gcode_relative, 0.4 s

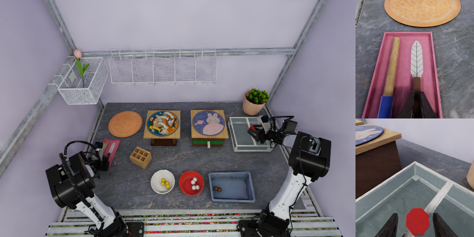R 473 -369 78, 67 64 -37, 68 -73 -4, 48. L 348 442 19, 77 -13 -63, -16 -99 2, 9. Camera -113 52 887, 64 0 -77, -2 -100 -1

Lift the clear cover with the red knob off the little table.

T1 G91 G1 X3.7 Y47.2 Z62.5 A-1.2 B1.1 C0.1 S48.0
T2 G91 G1 X0.0 Y0.0 Z0.0 A0.0 B0.0 C0.0 S0.0
